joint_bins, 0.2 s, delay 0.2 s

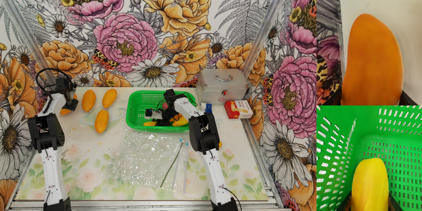R joints 19 144 120 -57 -39 -76, 456 -42 23, -7 63 -77, 99 12 1, 48. L joints 12 148 131 -41 -15 28, 596 473 39, 45 35 -82, -10 -89 -44, 66. Camera -136 -47 878, 65 -2 -76, -1 -100 1

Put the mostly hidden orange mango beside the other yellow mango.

128 127 127 129 129 128 0 128 127 130 125 128 128 240
